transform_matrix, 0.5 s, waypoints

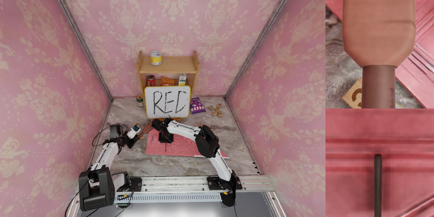R 265 46 36, -1 -1 -100, -8 -100 1, 33. L 275 250 99, 49 -53 -69, -75 -66 -2, 24. Camera -92 69 894, 62 0 -79, -1 -100 -1
right matrix: 0.997 -0.080 -0.011 0.265 -0.081 -0.997 -0.009 0.046 -0.010 0.010 -1.000 0.036; gripper: 0.033
left matrix: 0.451 -0.748 0.487 0.275 -0.527 -0.663 -0.532 0.250 0.721 -0.017 -0.693 0.099; gripper: 0.024

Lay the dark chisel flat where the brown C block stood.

right matrix: 1.000 -0.017 -0.023 0.268 -0.009 -0.949 0.316 -0.013 -0.028 -0.316 -0.948 0.102; gripper: 0.034
left matrix: 0.366 -0.831 0.418 0.262 -0.582 -0.555 -0.594 0.231 0.726 -0.026 -0.687 0.099; gripper: 0.000
